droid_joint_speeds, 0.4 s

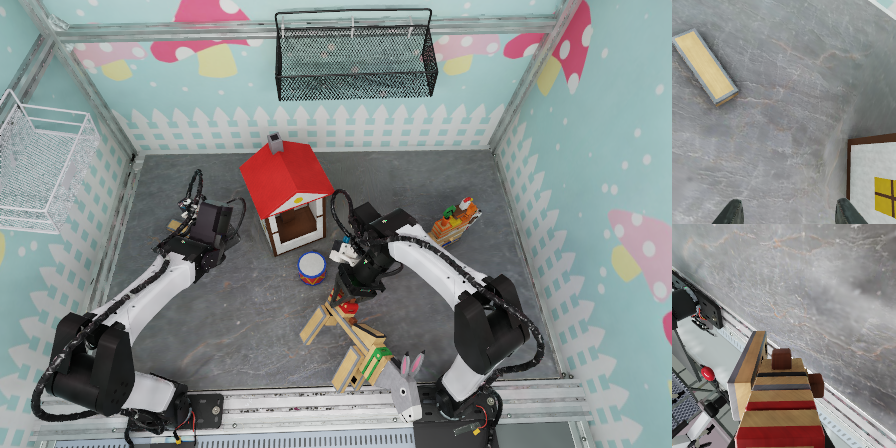R joints 30 97 76 -72 -42 11, 194 -60 144, -38 55 -74, 17 -75 -64, 31. L joints -20 85 57 -25 -20 -48, 380 231 126, 64 14 -76, 49 -84 26, 52. Camera -105 -27 986, 51 -3 -86, -3 -100 2

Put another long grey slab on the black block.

[0.00, 0.00, 0.00, 0.00, 0.00, 0.00, 1.00, 0.14, 0.56, 0.43, -0.29, -0.36, -0.43, 0.40]
